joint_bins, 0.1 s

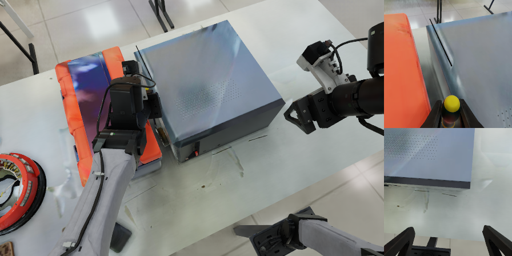R joints -27 75 94 -85 -14 -29, 254 -310 291, 45 5 -89, 9 -100 -1, 89. L joints -26 107 83 -10 0 -10, 493 -4 187, 74 -35 -57, -34 -93 12, 23. Camera 135 15 713, 37 -16 -91, -40 -92 0

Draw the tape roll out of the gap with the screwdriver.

128 128 128 128 128 128 250 127 122 121 130 128 127 0
